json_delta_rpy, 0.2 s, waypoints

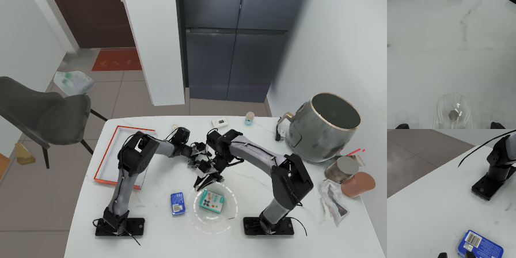R 105 -21 207, -63 69 -37, 74 67 -1, 16. L 302 -72 22, -26 -90 -35, -96 27 3, 65. Camera -166 -24 980, 57 2 -82, 0 -100 -3

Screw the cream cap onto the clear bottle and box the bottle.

{"right": {"position": {"x": 0.0, "y": 0.0, "z": -0.1}, "grip": 0.00}, "left": {"position": {"x": 0.0, "y": 0.0, "z": -0.1}, "rotation": {"roll": 0.0, "pitch": -0.3, "yaw": 0.0}, "grip": 0.27}}
